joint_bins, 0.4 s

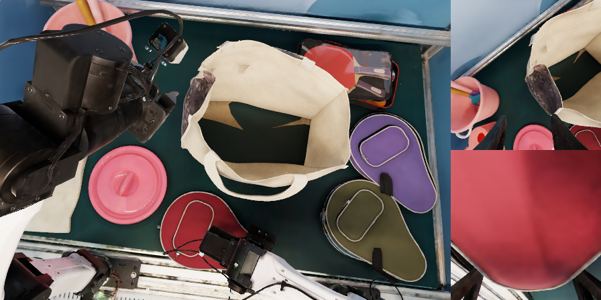R joints 71 96 55 -57 0 -1, 77 -82 20, -4 -15 -99, 95 -30 1, 97. L joints -30 94 127 -77 -7 13, 346 130 390, 67 -24 -70, -55 -80 -25, 49. Camera 150 7 803, 25 2 -97, 11 -99 1

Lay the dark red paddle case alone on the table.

128 125 132 122 128 128 255 128 128 128 128 128 128 131
